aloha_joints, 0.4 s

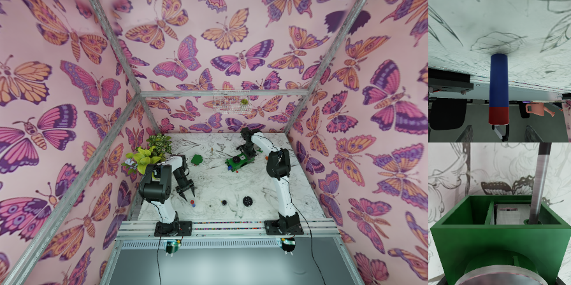R joints 17 138 124 -75 1 78, 450 -164 58, 1 -2 -100, -87 -49 0, 72. L joints -6 102 59 -85 25 -27, 145 218 85, -61 -37 -70, 51 -86 0, 46. Camera -114 77 889, 65 0 -76, -1 -100 0
[-0.097, 1.786, 1.023, -1.489, 0.434, -0.470, 0.50, 0.302, 2.415, 2.165, -1.313, 0.020, 1.364, 0.78]

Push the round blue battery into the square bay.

[-0.126, 1.787, 0.960, -1.423, 0.449, -0.481, 0.51, 0.302, 2.421, 2.177, -1.326, 0.000, 1.355, 0.34]
